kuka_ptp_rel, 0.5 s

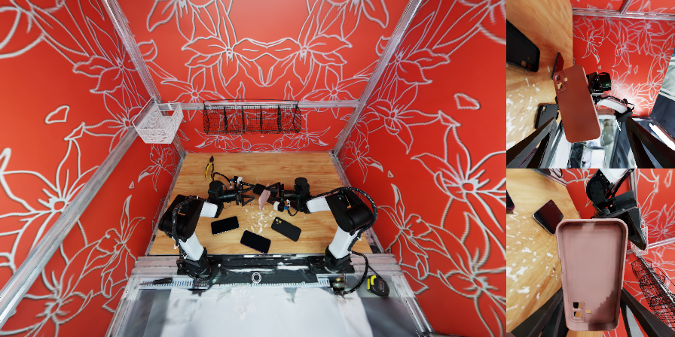R joints 23 103 38 50 -60 -81, 305 -21 129, 12 98 -14, 39 8 92, 74. L joints -15 98 31 63 65 -89, 295 57 166, 15 -99 -2, 5 -1 100, 94. Camera -142 51 867, 65 0 -76, -1 -100 -1

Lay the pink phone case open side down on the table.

R: PTP_REL {A1 0.93, A2 3.05, A3 3.12, A4 2.74, A5 0.14, A6 -1.21}
R: GRIP(62.7)
L: PTP_REL {A1 0.00, A2 0.08, A3 -0.18, A4 0.68, A5 -0.39, A6 -0.52}
